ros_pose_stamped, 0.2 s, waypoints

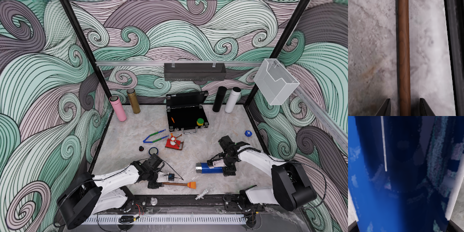R 181 -239 32, 0 1 -100, 100 2 0, 85. L 103 126 20, -3 -44 -90, -100 9 -1, 33. Camera -131 56 876, 65 0 -76, 0 -100 -1
right_pose: {position: {x: 0.1807, y: -0.2394, z: 0.0323}, orientation: {x: -0.700, y: -0.714, z: -0.003, w: 0.003}}
right_gripper: {position: 0.0853}
left_pose: {position: {x: 0.1029, y: 0.1264, z: 0.0200}, orientation: {x: 0.656, y: -0.721, z: 0.154, w: 0.164}}
left_gripper: {position: 0.0328}

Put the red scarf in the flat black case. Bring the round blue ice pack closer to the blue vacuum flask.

right_pose: {position: {x: 0.1765, y: -0.2432, z: 0.0690}, orientation: {x: -0.701, y: -0.713, z: 0.003, w: 0.002}}
right_gripper: {position: 0.0855}
left_pose: {position: {x: 0.1062, y: 0.1356, z: 0.0542}, orientation: {x: 0.657, y: -0.720, z: 0.156, w: 0.158}}
left_gripper: {position: 0.0334}
